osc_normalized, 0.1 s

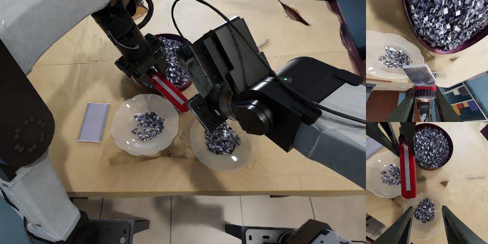R 284 -34 155, 49 22 -85, 64 -75 17, 55. L 352 82 127, -14 -37 -92, 69 -70 18, 32. Camera 59 1 549, 40 3 -92, 4 -100 -2

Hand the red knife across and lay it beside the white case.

[0.035, -0.020, -0.018, 0.004, 0.005, -0.054, -0.20, -0.001, 0.053, -0.006, 0.010, -0.005, -0.028, 0.42]
